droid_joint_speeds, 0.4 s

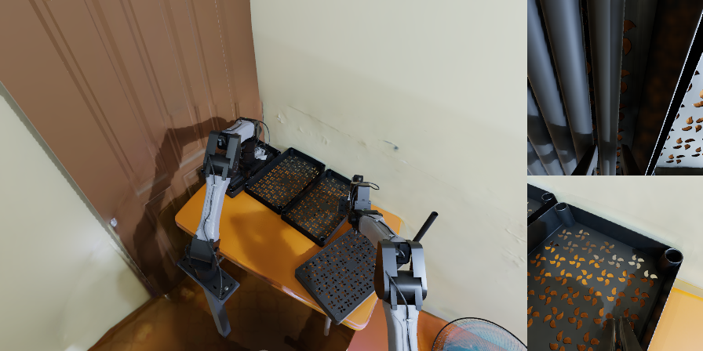R joints 38 145 112 -5 7 6, 535 84 40, 69 38 -62, 47 -88 -1, 7. L joints 23 135 114 -73 -1 24, 403 489 27, -8 -1 -100, -2 -100 1, 22. Camera -221 -104 908, 54 44 -72, 63 -78 0

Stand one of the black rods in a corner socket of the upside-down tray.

[-0.02, -0.06, -0.09, 0.03, -0.01, -0.02, 0.93, 0.01, 0.00, 0.00, 0.00, 0.00, 0.01, 0.76]
